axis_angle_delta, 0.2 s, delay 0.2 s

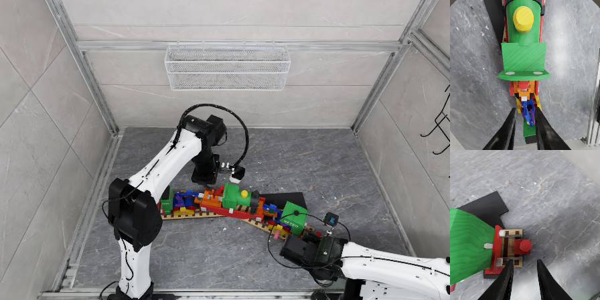R 174 -237 84, 63 -32 -71, -45 -89 1, 33. L 321 105 190, -3 -12 -99, -98 19 1, 27. Camera -120 65 888, 64 -1 -77, 0 -100 1

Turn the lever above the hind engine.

right rotation: -0.66 0.75 0.08 0.1; gripper: 3.4
left position: 0.1 0.0 0.6; rotation: -0.69 -0.45 0.57 0.6; gripper: 2.7
